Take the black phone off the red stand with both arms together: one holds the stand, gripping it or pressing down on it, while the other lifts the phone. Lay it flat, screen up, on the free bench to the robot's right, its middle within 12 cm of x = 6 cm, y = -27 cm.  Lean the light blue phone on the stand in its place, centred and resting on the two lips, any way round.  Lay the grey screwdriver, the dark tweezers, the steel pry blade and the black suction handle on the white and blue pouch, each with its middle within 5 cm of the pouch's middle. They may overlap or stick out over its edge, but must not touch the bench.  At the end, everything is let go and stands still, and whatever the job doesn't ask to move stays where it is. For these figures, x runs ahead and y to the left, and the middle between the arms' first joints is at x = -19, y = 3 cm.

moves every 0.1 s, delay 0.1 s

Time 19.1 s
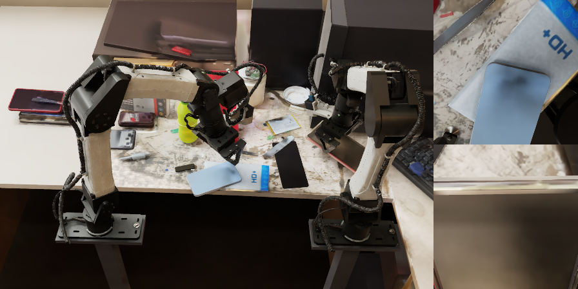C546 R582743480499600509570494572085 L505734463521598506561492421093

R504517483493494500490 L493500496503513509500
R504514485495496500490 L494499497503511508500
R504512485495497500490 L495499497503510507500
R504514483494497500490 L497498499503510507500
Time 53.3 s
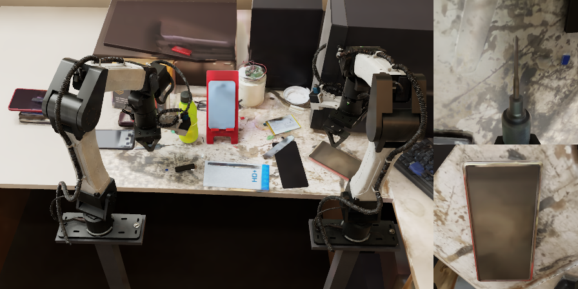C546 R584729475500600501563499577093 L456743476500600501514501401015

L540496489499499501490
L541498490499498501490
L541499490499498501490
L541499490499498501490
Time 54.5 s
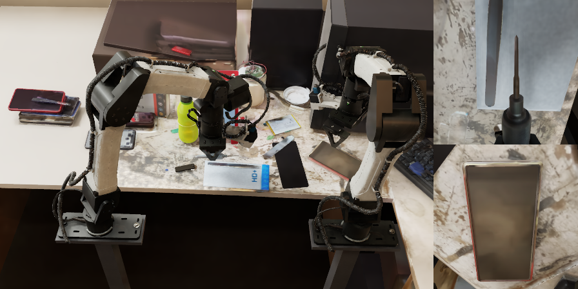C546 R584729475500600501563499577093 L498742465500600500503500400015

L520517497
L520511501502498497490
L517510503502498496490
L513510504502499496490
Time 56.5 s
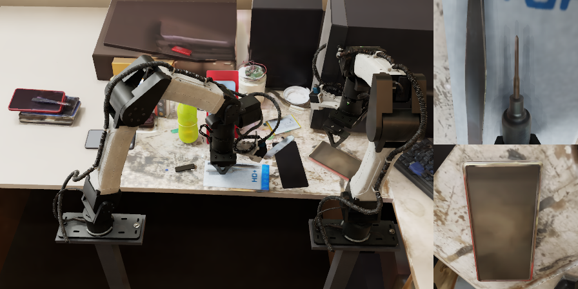C546 R584729475500600501563499577093 L504752464500600500503500400015

hold
hold
L499500500500500501514
L499500500500500501507
L499500500500500501505
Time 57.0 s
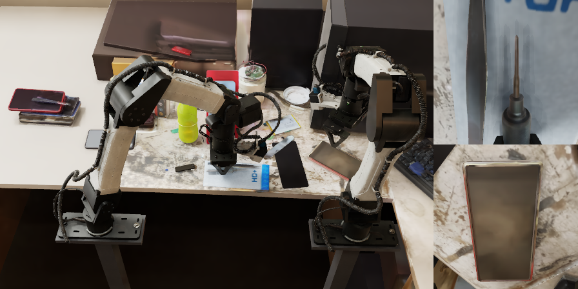C546 R584729475500600501563499577093 L504752464500600500504500400020

hold
hold
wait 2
L496484501
L494469501
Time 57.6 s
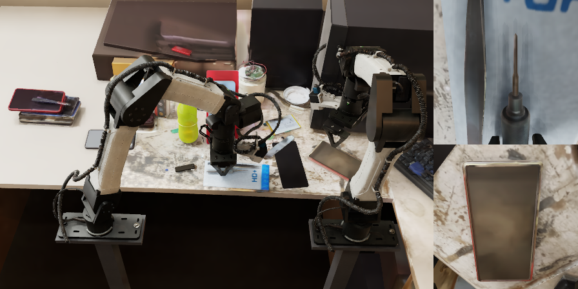C546 R584729475500600501563499577093 L504753464500600500504500400022

L481464504500498500500
L471461509501497498500
L465464510502496498500
L456475509501496499524
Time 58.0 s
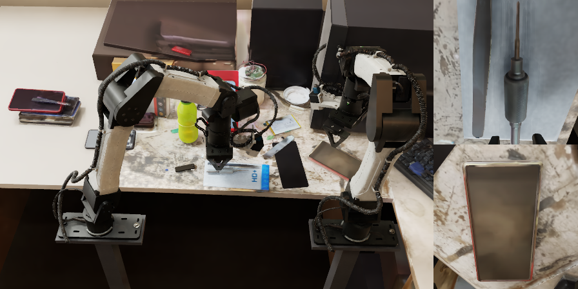C546 R584729475500600501563499577093 L500746465499600500507500400022

L453486505500498500524
L453491505500499501513
L460500506
L469506506502501499500
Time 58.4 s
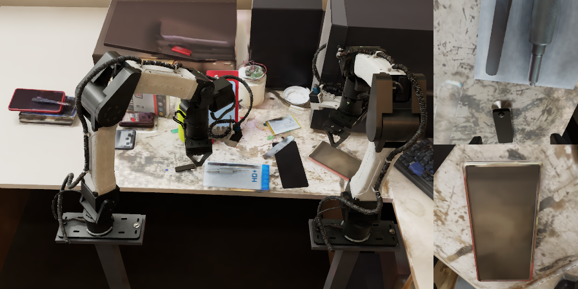C546 R584729475500600501563499577093 L486743467498600498514499401046

L475511505502501498500
L486507508504502496500
L496506511505502495500
L502505511506503495500
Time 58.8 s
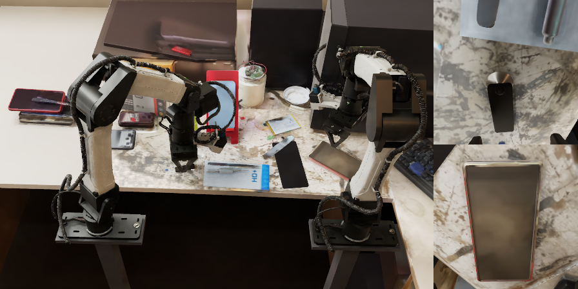C546 R584729475500600501563499577093 L477749466495600495515496401046

L503506510505503495500
L502506508504502496500
L501507507504502497500
L501507507503502497500
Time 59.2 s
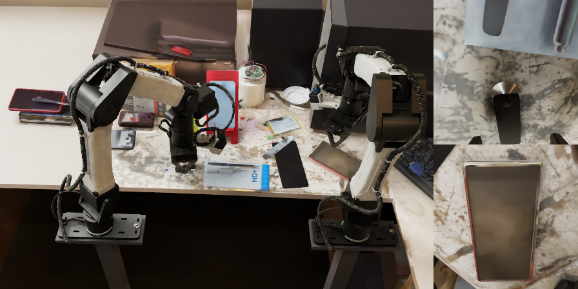C546 R584729475500600501563499577093 L477751467497600497514498401046

L500509506503502498500
L500509506502502498500
L499508505
L499504505
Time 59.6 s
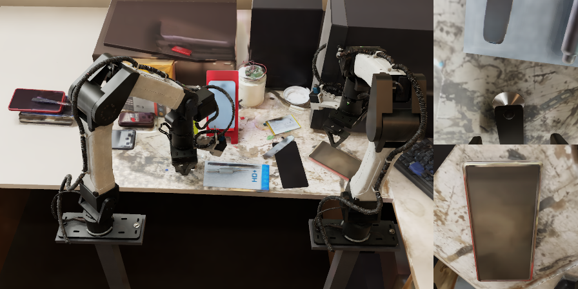C546 R584729475500600501563499577093 L478753467498600498514499401046

L499502505
L499501505
L499501504
L498501504
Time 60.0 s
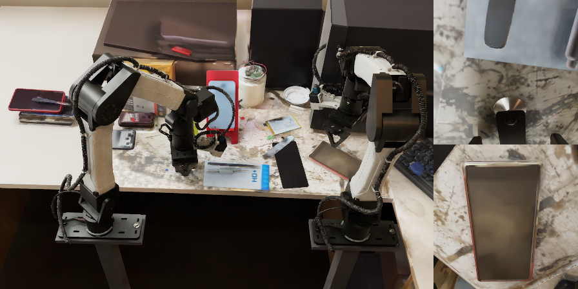C546 R584729475500600501563499577093 L478754467499600499514499401046

L499501503
L500500502
L501499502
hold
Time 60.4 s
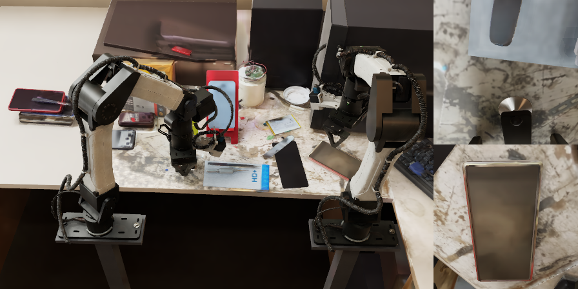C546 R584729475500600501563499577093 L478754468499600499513500401046

hold
hold
L500499500500499500460
L500499500500499500460
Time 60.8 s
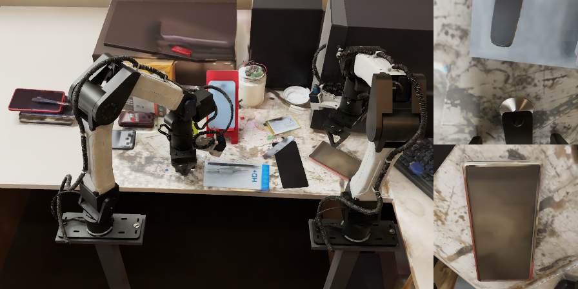C546 R584729475500600501563499577093 L478754468499600500512500401036

L500499500500499500474
L500499500500499500485
L500499500500499500485
L500499500500499500485
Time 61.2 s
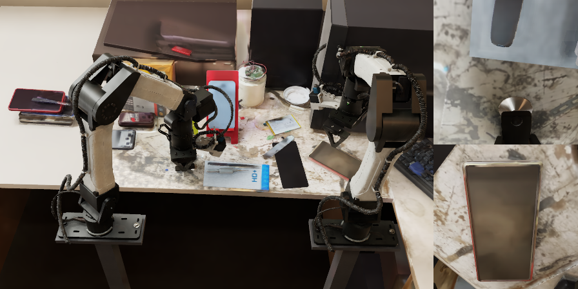C546 R584729475500600501563499577093 L478754468499600500512500401015

L503482499500500500490
L506465499
L520460496501503500490
L532462493501505499490
L538472485499507501490
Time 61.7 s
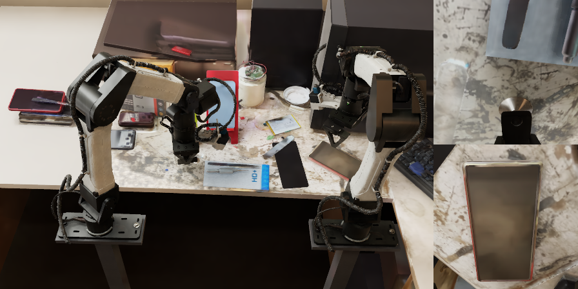C546 R584729475500600501563499577093 L481747469501600501511501401015

L523484486498504503490
L523494486497504504490
L526500485496504505490
L537500486497506504490
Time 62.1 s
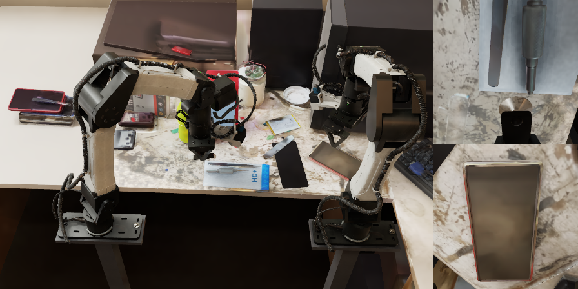C546 R584729475500600501563499577093 L492742467502600502503502400015

L530498488498505502490
L529498488499504502490
L530498487498504503490
L540499487498506503490
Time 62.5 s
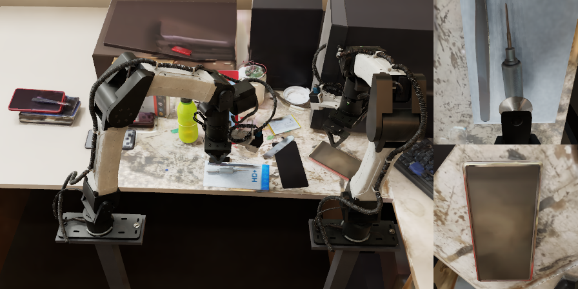C546 R584729475500600501563499577093 L503741464501600501496501400015

L530500487498505503490
L523508488498504503490
L517514489498503503490
L519518490498503503490
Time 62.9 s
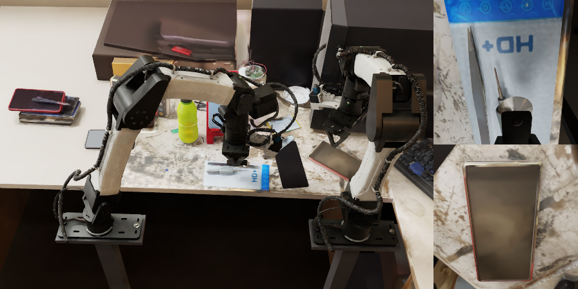C546 R584729475500600501563499577093 L513742462501600501490501401015

L520517490499503502490
L519511492
L515510496
L512510499
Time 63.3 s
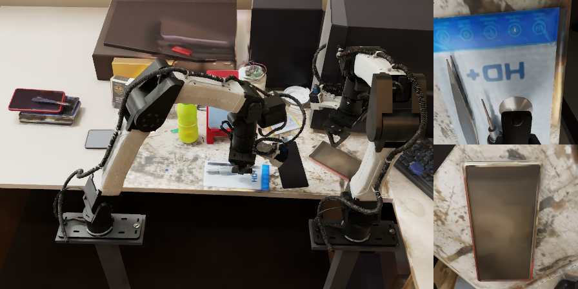C546 R584729475500600501563499577093 L517747459498600499486499401015

L510512499
L508513498
L506514498
L504516497
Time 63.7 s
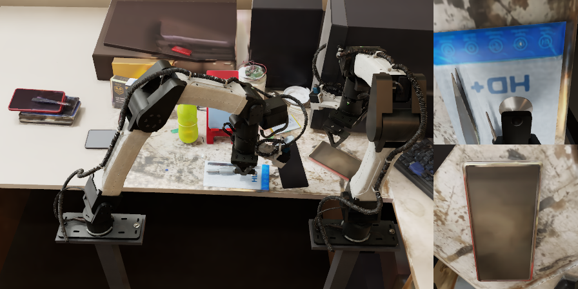C546 R584729475500600501563499577093 L519748460500600500487500401015

L502517496
L502515495
L502512496
L502510496
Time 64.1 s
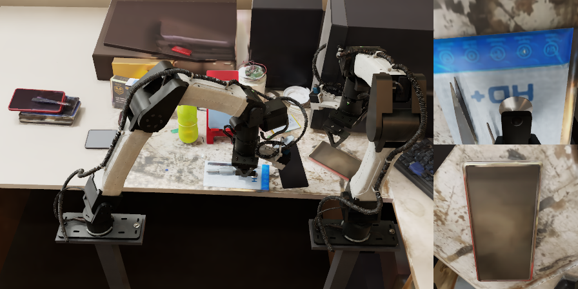C546 R584729475500600501563499577093 L519750460500600500487500401015

L501510495
L501510495
L500510495
L500508495
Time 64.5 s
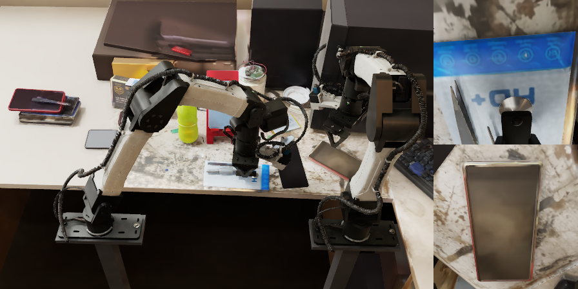C546 R584729475500600501563499577093 L519751460500600500487500401015

L500504497
L501501499
hold
hold
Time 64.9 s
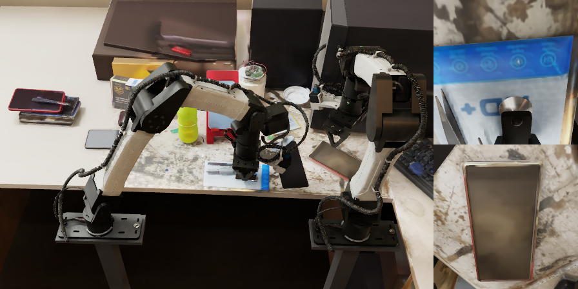C546 R584729475500600501563499577093 L519753459499600500487500401015

R490503501500497500460 L500500500500501500514
R480505502500493500460 L501500500500501500507
R471508503500490500463 L500500500500501500505
R467510504500489500483
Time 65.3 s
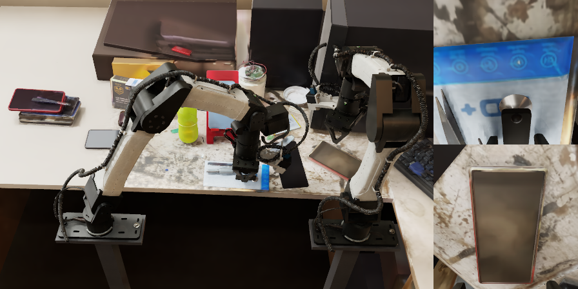C546 R581730475500600501560499580051 L519753459499600500487500401023

R468512505500489500492 L497484500500500500500
R468512505500489500500 L494470501500499500500
R476510504501492500500 L493467501
R480508505501493500500 L482462502500495499500
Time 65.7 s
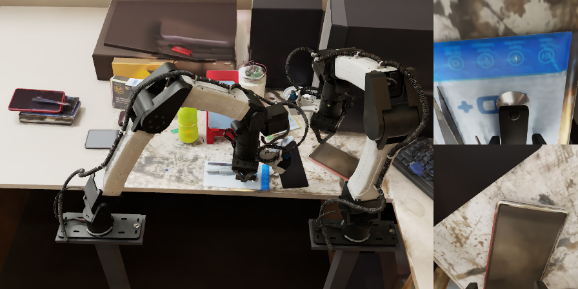C546 R571732476500600500548500588039 L518753459497600499487499401022

R482507505501493500500 L470459504501491498500
R480508505501492500500 L459459505501487498500
R479507506501491500500 L450466505500485499500
R480505508502490500500 L449475504500484500500
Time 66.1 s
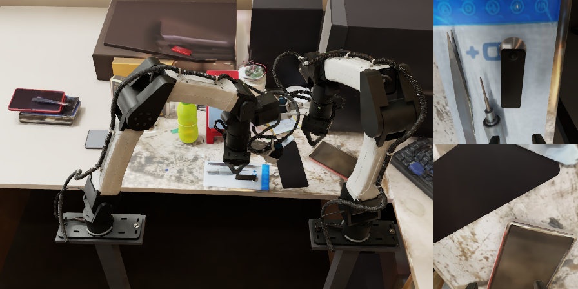C546 R565734476500600500540500592039 L511744459499600500494500400022

R480504509502490500500 L449480503500484501500
R485501509503492500500 L464483502500489500500
R484500512503489501500 L465482502500489500500
R481500513503486501500 L461482502500488499500
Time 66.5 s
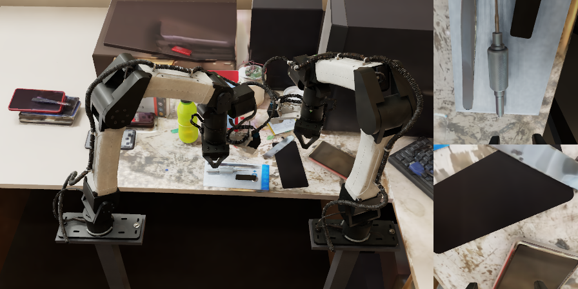C546 R561737476500600498533501594039 L498741461499600499507499400022

R477501514503483501500 L452482502500485500500
R481500511503486501500 L463483501501488499500
R484499511503485501500 L464483501501489499500
R484499512503484501500 L460485500500489500500
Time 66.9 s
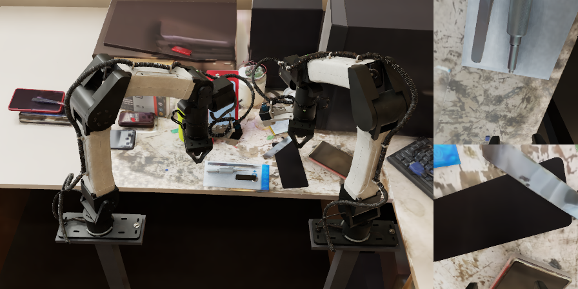C546 R556738478500600499521501598039 L487738462499600500519500402022

R481500513503481501500 L451484501500486501500
R485500511503485501500 L463485500500489500500
R487500510503485501500 L463485498500490500500
R488499511503484500500 L459487498500489501500
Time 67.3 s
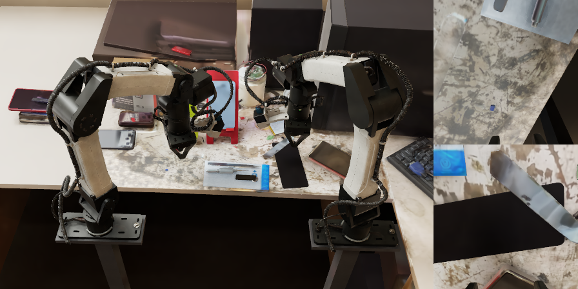C546 R553738479500600499507501600039 L476735464500600500531500405022

R486499512503481500500 L450486498499487501500
R488499511503485500500 L463487497499491501500
R490499510502484500500 L463487496499493501500
R491498511502483500500 L460488495499493501500
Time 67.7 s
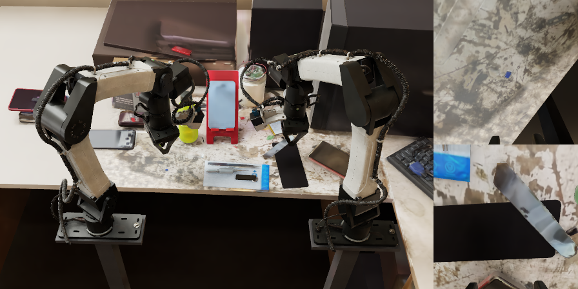C546 R550739481500600499494501600039 L465733465500600500544500410022

R491498512502481500500 L451487495499490501500
R492499508502485500500 L463488494500494501500
R493499508502481500500 L466489493499495501500
R492499510502477500500 L464490493499494501500
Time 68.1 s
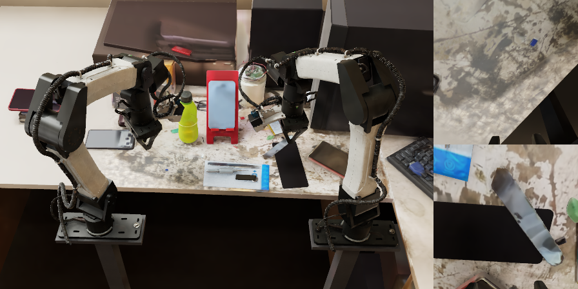C546 R549738483500600500480500598039 L453730467500600501555501416022

R491500513502473500500 L463490493499494501500
R491500514502471500500 L470490492499496501500
R492502513501469499500 L480492491
R492503513501469499500 L485494491499500501500
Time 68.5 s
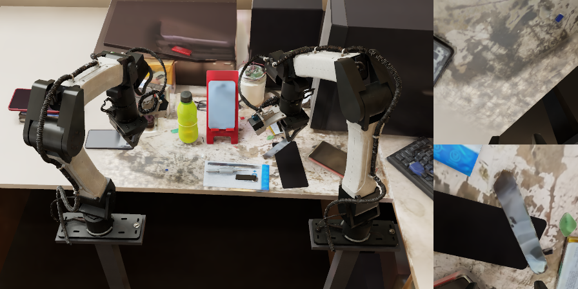C546 R548739485499600500459500591039 L444729467500600501562501421022

R492513513501471499500 L488494491
R493519511502474500500 L491494491
R494520510502479500500 L492494491
R496520507502486500500 L493495491
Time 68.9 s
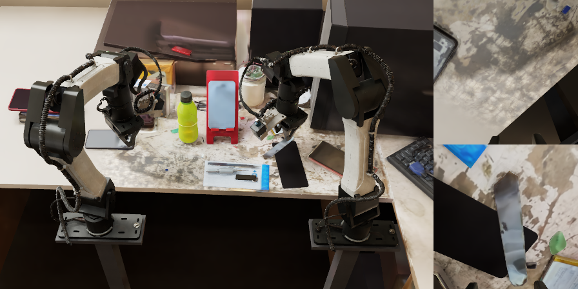C546 R546742488499600500437499578039 L442728467500600501562501422022

R498521502500491499500 L494495491
R499521499500495499500 L494495491
R499519499500496499500 L494495491
R499516499 L495496493
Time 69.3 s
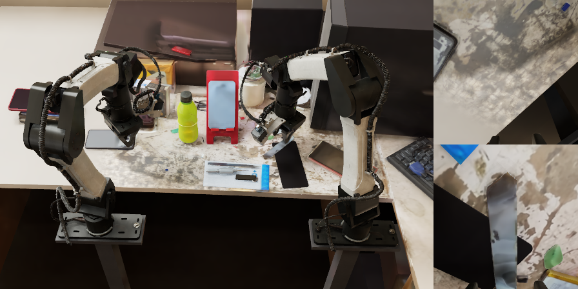C546 R546747490499600501432498573039 L441728467500600501562501422022

R499516500 L497498495
R499516499 L498500497
R500517498
R500514498
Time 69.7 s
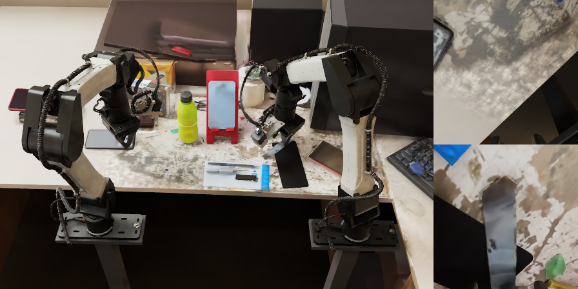C546 R545750490498600502431497572039 L441727465500600500561500421022

R500510498
R500508498
R501507497
R501507496
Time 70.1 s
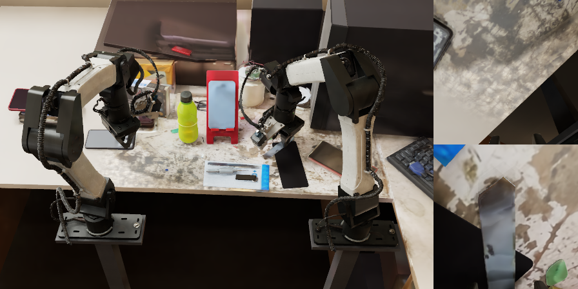C546 R545751490498600502431497572039 L441727465500600500561500421022

R501507496
R501506496
R500504498
R500502499
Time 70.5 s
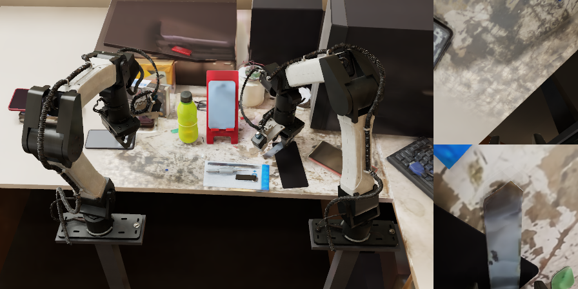C546 R546752490499600501430498572039 L441727465500600500561500421022

hold
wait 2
R499501497
R497501495
R498503496
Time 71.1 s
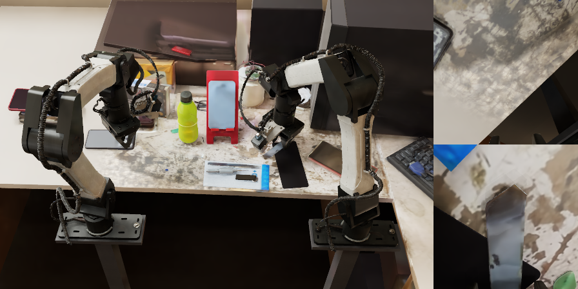C546 R545753489500600501429499571039 L441727465500600500561500421022

R498504499
R499502501
hold
hold
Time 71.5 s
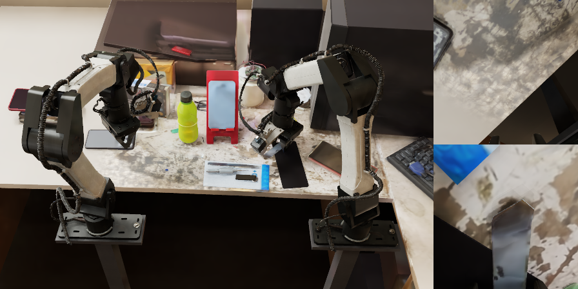C546 R545754488500600501429499570039 L441727465500600500561500421022

hold
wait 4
R500501501
hold
R500502501500501500462
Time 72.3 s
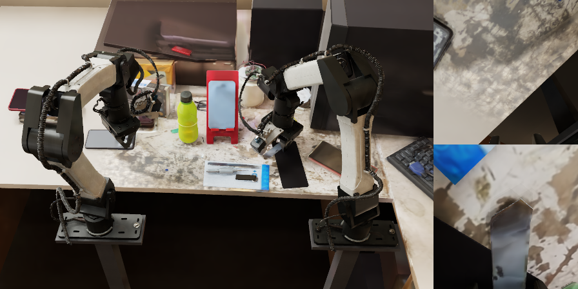C546 R545754488500600501429499571039 L441727465500600500561500421022

R500502500500501500462
R500502500500500500480
R500501500499500500480
R500501500499500500480
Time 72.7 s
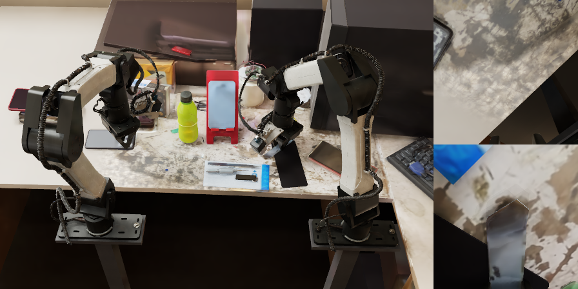C546 R545754488500600501430499571021 L441727465500600500561500421022

R498484497499502500490
R495466496500504500490
R485460487500511501490
R477455479500517501490
R482461479500516501490
